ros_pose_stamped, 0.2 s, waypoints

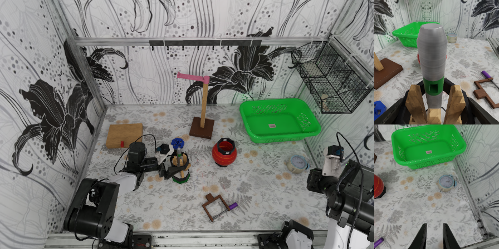R 160 -362 282, 72 -20 -67, -26 -97 1, 23. L 288 105 149, 27 -93 -23, -96 -28 -1, 76. Camera -143 68 919, 63 0 -78, -1 -100 0
right_pose: {position: {x: 0.1596, y: -0.3617, z: 0.2817}, orientation: {x: 0.905, y: -0.118, z: 0.405, w: 0.056}}
right_gripper: {position: 0.0225}
left_pose: {position: {x: 0.2881, y: 0.1052, z: 0.1488}, orientation: {x: 0.624, y: -0.474, z: 0.499, w: 0.369}}
left_gripper: {position: 0.0755}

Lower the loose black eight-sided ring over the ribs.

right_pose: {position: {x: 0.1598, y: -0.3622, z: 0.2816}, orientation: {x: 0.905, y: -0.122, z: 0.405, w: 0.054}}
right_gripper: {position: 0.0228}
left_pose: {position: {x: 0.2891, y: 0.1033, z: 0.1359}, orientation: {x: 0.617, y: -0.477, z: 0.505, w: 0.369}}
left_gripper: {position: 0.0644}
